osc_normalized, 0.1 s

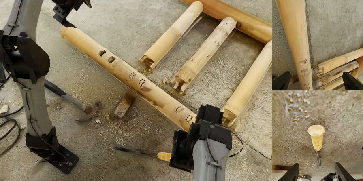R 207 -150 91, -10 22 -97, -95 -31 2, 62. L 445 383 216, 37 -14 -92, 91 -16 39, 92. Camera 42 -105 789, 38 23 -90, 52 -85 0

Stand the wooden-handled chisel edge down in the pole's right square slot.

[0.000, 0.001, -0.013, 0.007, 0.003, 0.005, -0.34, 0.000, 0.000, 0.000, 0.000, 0.000, 0.000, -1.00]
